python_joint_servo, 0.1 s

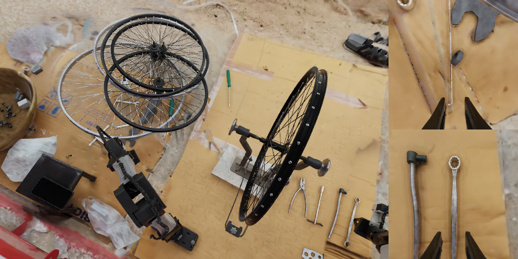R joints -38 116 82 -34 -17 -35, 390 -458 59, 46 0 -89, 0 -100 0, 30. L joints 66 103 60 -28 3 7, 163 553 38, 17 28 -95, 85 -52 0, 26. Camera 52 143 1040, 36 19 -91, 47 -88 0
right.servo_j([-0.672, 2.030, 1.425, -0.585, -0.289, -0.614])
right.gripper.move(0.030)
left.servo_j([1.148, 1.803, 1.055, -0.490, 0.045, 0.120])
left.gripper.move(0.026)

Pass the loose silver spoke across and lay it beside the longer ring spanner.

right.servo_j([-0.672, 2.033, 1.424, -0.589, -0.290, -0.613])
left.servo_j([1.162, 1.865, 1.059, -0.444, 0.047, 0.134])
